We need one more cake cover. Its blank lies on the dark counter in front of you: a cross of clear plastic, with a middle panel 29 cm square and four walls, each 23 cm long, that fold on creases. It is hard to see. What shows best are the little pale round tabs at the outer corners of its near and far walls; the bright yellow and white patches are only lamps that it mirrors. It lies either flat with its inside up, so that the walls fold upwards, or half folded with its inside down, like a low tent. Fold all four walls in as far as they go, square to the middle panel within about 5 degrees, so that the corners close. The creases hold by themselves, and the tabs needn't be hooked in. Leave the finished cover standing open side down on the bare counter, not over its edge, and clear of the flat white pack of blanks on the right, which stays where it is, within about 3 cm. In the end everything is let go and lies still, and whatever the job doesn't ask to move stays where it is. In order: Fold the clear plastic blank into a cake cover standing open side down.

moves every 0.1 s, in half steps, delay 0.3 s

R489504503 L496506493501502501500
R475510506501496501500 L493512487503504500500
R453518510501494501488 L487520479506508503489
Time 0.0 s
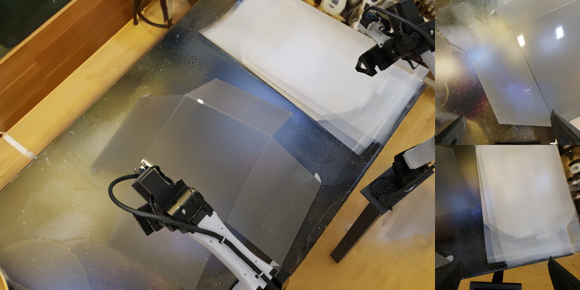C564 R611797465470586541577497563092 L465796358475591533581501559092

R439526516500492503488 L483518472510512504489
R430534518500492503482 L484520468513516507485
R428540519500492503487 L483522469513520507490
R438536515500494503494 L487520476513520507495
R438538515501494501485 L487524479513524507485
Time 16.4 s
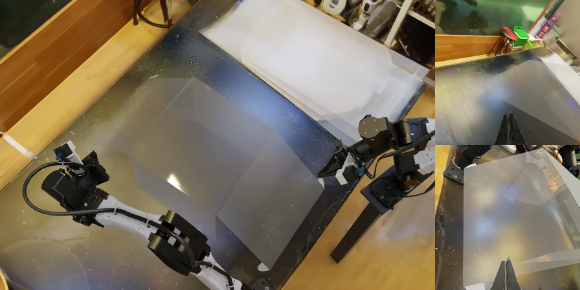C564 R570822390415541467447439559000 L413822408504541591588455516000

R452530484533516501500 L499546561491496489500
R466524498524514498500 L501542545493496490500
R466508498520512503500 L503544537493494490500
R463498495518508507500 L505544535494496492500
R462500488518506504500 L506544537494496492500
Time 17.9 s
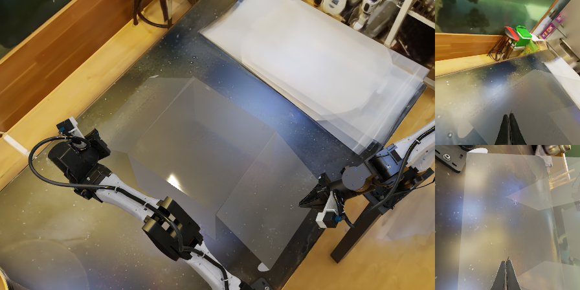C564 R558832377414547481449425542000 L413825424503542591587454519000

R482486499507504504500 L507546515494498492500
R480486497507504504500 L507546515494500492500
R487490499506502503500 L507542513494500492500
R492494500 L503532506494500494500
R497496500 L500514500
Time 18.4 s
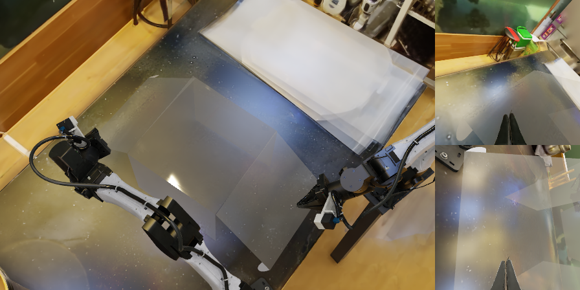C564 R556831376414547483450424541000 L414827425503543590586453519000

hold
hold
hold
hold
R496506499 L503502497500500497500
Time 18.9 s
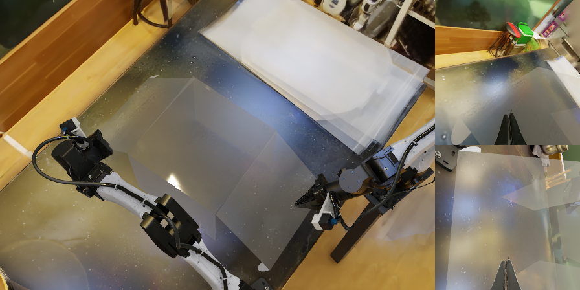C564 R555830376413547484451422540000 L414831426504545589585451521000

R491512497500502500500 L504508496498500493500
R484520496 L510516493497502486500
R482526499500504500500 L513524490496502482500
R477536500501506501500 L517530488497504477500
R473542505503508500500 L521536487495504473500
R470552507504510499500 L528544483492506465500
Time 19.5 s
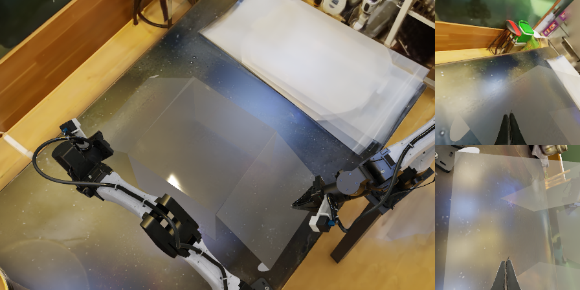C564 R552831375412545484452422540000 L415833425506547588582448522000

R468558510504510496500 L529550478491506461500
R463556515503512497500 L529548476491506461500
R461550515504512499500 L527538476491506463500
R454540519503514500500 L525528474492506465500
R448534522503514500500 L521520476493506468500
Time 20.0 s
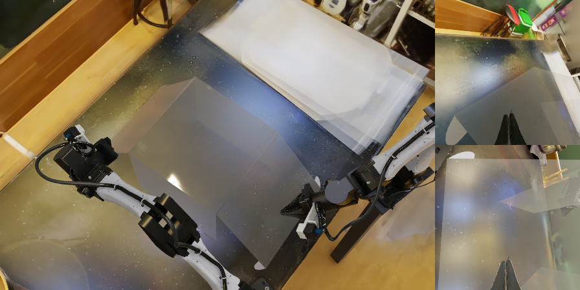C564 R546838373411543487456420541000 L421840423516551585572435525000

R445530525503514503500 L520510477493506470500
R444528526503514503500 L520506477495506473500
R444528529503514500500 L520502477494508477500
R442526530503514500500 L521502476493508476500
R441522529503514503500 L520502477494510480500
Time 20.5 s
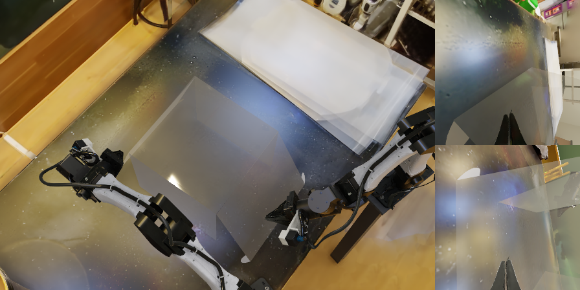C564 R535846372409542493459419543000 L430850416535556575550421535000

R444520529503514503500 L518500479494510483500
R462516527503512500500 L507494487501508493500
R466512529503512500500 L503492489501506496500
R466508529501510501500 L504492487500506494500
R469510529503510500500 L503494489500506494500
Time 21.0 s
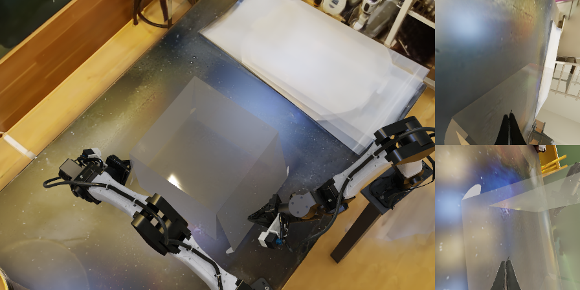C564 R524850373409541499463418544000 L437853411549557566536418545000

R474512530501510499500 L500496492500504497500
R476510527501508499500 L500496492501504499500
R479510527501508499500 L500496492501504499500
R485512527501508499500 L496496493
R486514528503508497500 L496498493503502503500
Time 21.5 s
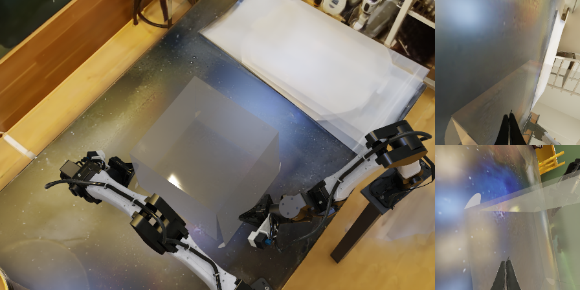C564 R518850374408539502466417545000 L441853408555557561532418548000

R486514531503506497500 L500498492
R483512534503506497500 L503498489501502501500
R486512531501506496500 L504494487
R492512526 L500486492
R495512523 L498486493
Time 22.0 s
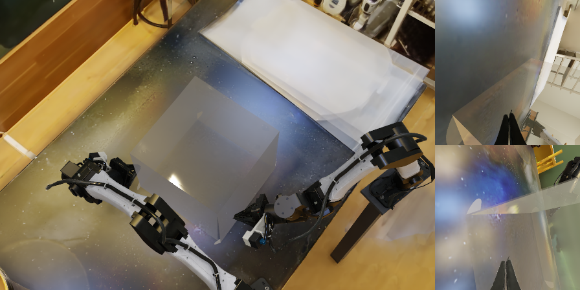C564 R515850375408538503467417545000 L442854407557557559531419549000

R496512524 L498486493
R496512524 L498486493
R496512524 L498486493
R497510523 L500486494
R497508520 L501486496
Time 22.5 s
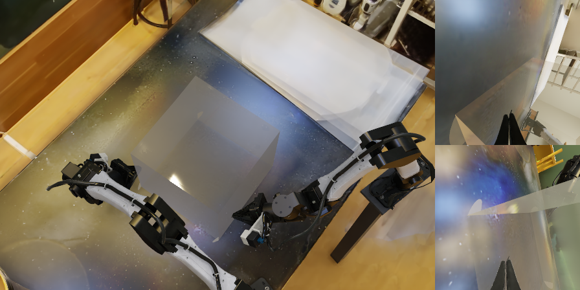C564 R515850375408539503467417545000 L442854407557557559532419549000

R497504517 L503484500
R497502514 L504484501
R499500510 L503486503
R499498507 L504490504
R500496506 L506494503
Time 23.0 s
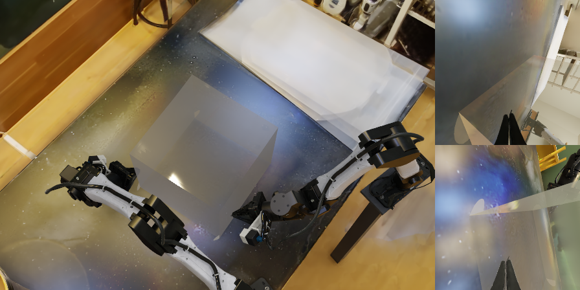C564 R514852377409541504465418545000 L441854406556557560532418548000

R499496504 L506498503
R499496504 L504500504
R499496504 L504500504
R499496504 L504502504
R510496501 L496500501500498503500
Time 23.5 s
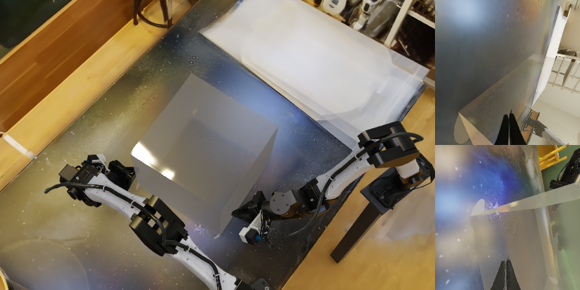C564 R514852377409541504465418545000 L441853405555557560533418548000

R521496498 L486500500502498507500
R541492495 L470494490499496516500
R562488491 L456488482499492524500
R580472486497498503527 L443474464499490533515
R585454479494494506527 L431462447499488538515
R575456469493492504516 L431466444498488534510
R569460469493490502536 L434466436498488534540
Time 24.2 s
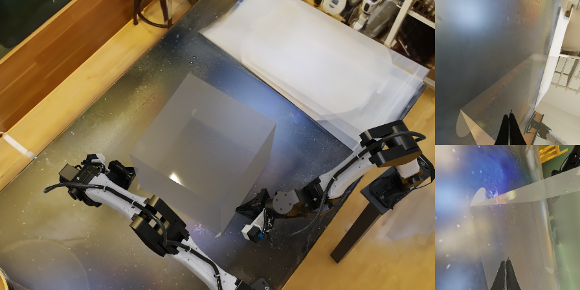C564 R520852382410542511467416544010 L439851405551561561539421547004

R568470477493488499536 L445470436498490531540
R568474479494488497516 L450470437498492528522
R553482474493488499500 L454476453499494524500
R551480477493488499521 L457474450497494523525
R558480481494488497521 L461474443497494523524
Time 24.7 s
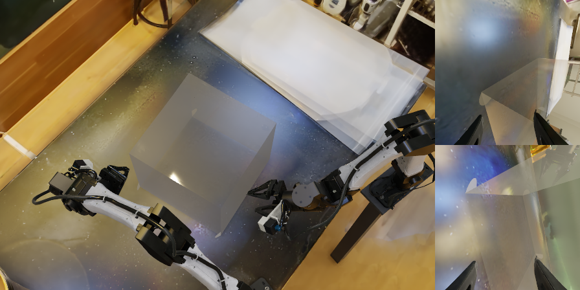C564 R530842384409539512470416545061 L431842394536568564549428549056

R556478482494488497519 L462472441497494520522
R548476480494488500510 L464472448497494520511
R538494475494488497505 L470486465499496516505
R532510473496488496500 L476496479497496511500
R528516471496488496500 L479504485497496506500
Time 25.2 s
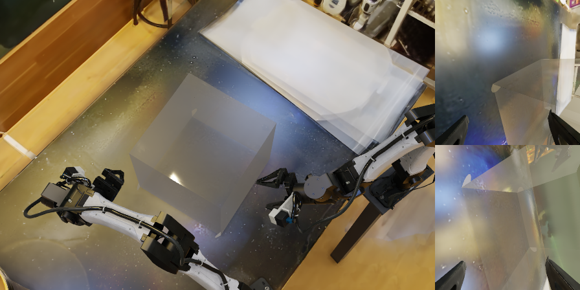C564 R535836386408538512471416545088 L428836386528571565555433550089

R528518471496488496500 L479506485497496506500
R528516471496488496500 L477506486497496506500
R525514471496488496500 L477504486497494506500
R519508471494488497500 L480504489499496504500
R511504477496490499500 L484502493
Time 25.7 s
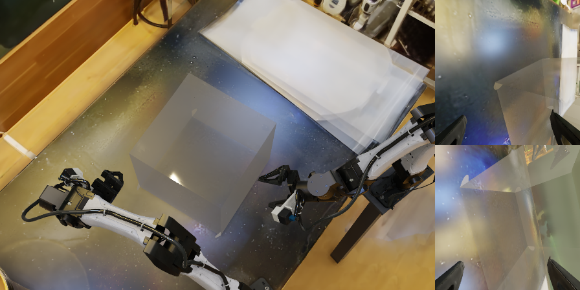C564 R536835387408538512471416545090 L427834385526572565557435550091

R507504484497494497500 L491502497
R503504491 L493500502
R501502496 L494500503
L494500503
L496500501
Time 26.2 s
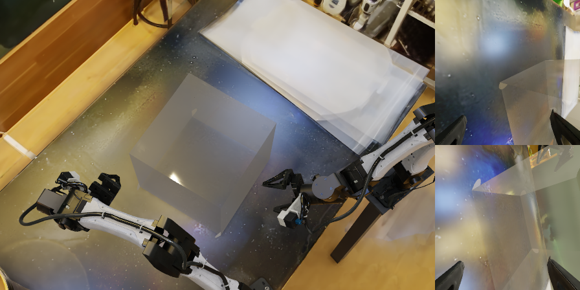C564 R539836384409540507467417545090 L425834383524573564557436552091

L496500501
L497502503
L497502503
L499504501
L500506500
